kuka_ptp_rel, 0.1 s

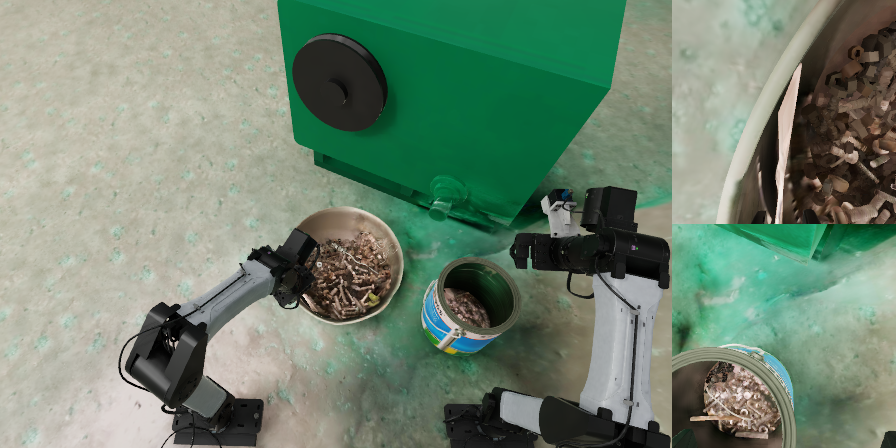R joints -13 77 98 -83 -6 -11, 281 -358 316, 48 1 -88, -2 -100 -2, 95. L joints -31 91 62 -46 0 -71, 285 141 88, 22 -13 -97, 62 -75 24, 19. Camera -81 43 974, 54 1 -84, 2 -100 0

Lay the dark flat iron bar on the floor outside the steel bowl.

L: PTP_REL {A1 -0.05, A2 0.41, A3 -0.15, A4 0.54, A5 -0.01, A6 -0.04}
L: GRIP(20.1)
